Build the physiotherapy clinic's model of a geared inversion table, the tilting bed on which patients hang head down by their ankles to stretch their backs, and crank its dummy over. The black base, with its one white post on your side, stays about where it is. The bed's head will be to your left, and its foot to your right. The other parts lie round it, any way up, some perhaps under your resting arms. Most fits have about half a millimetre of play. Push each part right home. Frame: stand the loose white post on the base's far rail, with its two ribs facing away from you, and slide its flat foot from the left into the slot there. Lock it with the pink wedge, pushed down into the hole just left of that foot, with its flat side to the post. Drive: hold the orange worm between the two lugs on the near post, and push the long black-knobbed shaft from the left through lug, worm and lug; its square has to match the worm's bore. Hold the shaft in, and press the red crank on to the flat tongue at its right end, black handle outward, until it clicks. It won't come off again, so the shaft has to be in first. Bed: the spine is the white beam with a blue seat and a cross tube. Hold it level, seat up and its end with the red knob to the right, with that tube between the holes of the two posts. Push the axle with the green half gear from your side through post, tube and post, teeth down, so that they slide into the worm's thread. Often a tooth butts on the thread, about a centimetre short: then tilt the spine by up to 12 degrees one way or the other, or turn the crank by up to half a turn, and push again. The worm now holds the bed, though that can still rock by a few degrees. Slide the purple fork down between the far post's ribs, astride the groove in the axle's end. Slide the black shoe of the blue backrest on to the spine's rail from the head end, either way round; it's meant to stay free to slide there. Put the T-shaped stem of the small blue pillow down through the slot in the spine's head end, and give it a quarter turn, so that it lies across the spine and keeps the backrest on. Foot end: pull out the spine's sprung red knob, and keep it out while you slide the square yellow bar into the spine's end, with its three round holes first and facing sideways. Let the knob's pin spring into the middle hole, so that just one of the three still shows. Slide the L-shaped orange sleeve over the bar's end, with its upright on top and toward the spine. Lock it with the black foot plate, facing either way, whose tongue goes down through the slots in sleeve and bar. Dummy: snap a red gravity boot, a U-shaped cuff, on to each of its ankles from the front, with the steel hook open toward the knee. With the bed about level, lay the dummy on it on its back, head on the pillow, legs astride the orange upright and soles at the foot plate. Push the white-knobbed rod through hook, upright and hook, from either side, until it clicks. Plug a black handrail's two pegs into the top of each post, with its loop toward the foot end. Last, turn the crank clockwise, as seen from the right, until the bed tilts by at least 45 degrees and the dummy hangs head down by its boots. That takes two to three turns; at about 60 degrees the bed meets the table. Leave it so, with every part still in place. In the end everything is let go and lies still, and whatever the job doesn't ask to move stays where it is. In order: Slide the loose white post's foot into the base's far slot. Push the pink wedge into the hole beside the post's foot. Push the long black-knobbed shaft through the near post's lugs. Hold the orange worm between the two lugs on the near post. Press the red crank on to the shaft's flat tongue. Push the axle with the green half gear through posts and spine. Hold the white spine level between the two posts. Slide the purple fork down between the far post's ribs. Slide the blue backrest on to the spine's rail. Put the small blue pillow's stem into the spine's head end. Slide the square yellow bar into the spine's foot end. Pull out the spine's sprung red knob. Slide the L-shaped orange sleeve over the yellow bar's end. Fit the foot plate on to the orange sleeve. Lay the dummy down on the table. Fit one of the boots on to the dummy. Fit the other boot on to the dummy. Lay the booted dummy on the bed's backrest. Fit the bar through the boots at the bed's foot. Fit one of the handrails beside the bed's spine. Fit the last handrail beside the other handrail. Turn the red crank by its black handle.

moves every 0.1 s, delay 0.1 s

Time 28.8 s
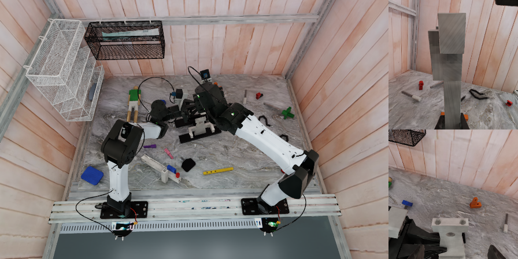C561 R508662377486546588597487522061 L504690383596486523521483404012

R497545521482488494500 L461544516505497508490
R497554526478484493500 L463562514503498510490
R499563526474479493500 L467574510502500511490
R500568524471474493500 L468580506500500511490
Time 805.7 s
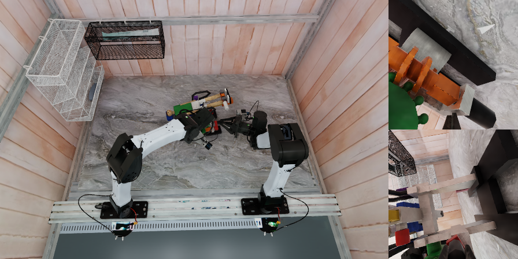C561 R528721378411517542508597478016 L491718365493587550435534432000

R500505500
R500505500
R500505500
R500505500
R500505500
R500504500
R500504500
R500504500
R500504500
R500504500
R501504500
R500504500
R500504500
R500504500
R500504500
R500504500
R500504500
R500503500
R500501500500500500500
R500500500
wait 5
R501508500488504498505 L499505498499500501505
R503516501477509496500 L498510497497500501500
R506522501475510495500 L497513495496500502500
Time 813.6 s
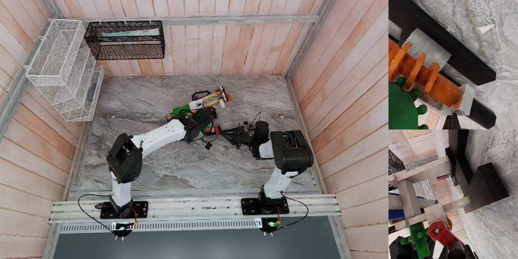C561 R530727366413524543509593465015 L491718365493587550435534432000

R491487485501491504500 L496517494494501503500
R492484484501491505500 L496517494494500502500
R493480486503492505500 L496517494494500502500
R493476488505492505500 L496517494494500502500
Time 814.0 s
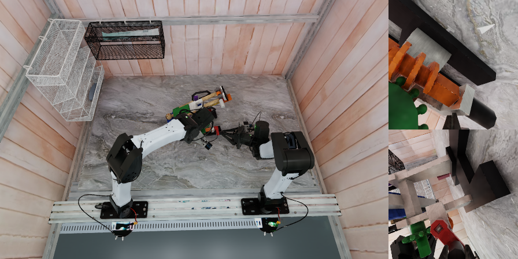C561 R530726366413524543509593464015 L491718365493587550435534432000

R494470493507493504500 L496517494494500502500
R494465498508493504500 L496517494494500502500
R495462501509495503500 L496517494494500502500
R495461505510496503500 L496517494494500502500
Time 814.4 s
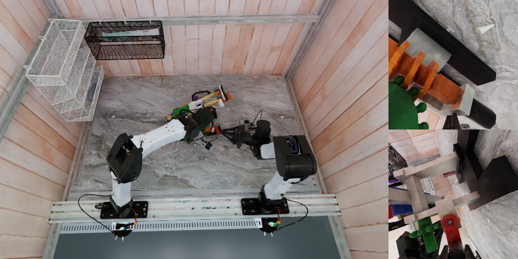C561 R530722365413523543508594466015 L491718365493587550435534432000

R496461508511497503500 L496517494494500502500
R496457511513498503500 L496517494494500502500
R497455515514499502500 L496517494494500502500
R497453519515500502500 L496517494494500502500
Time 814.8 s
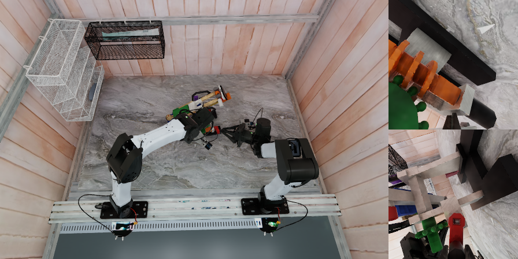C561 R530720366413525543509593464015 L491718365493587550435534432000

R498457523514501502500 L496517494494500502500
R499462526513502501500 L496517494494500502500
R500466528511503501500 L496517494494500502500
R501468530511505500500 L496517494494500502500
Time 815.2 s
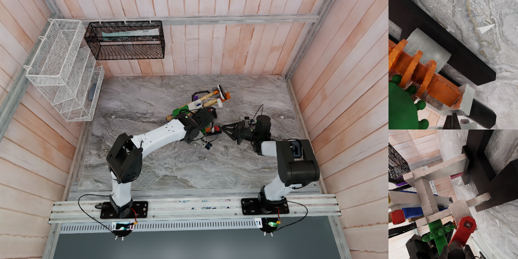C561 R529717368413525543509593464015 L491718365493587550435534432000

R501472532510505500500 L496517494494500502500
R502476533510506500500 L496517494494500502500
R503479535510507500500 L496517494494500502500
R504482535510507499500 L496517494494500502500
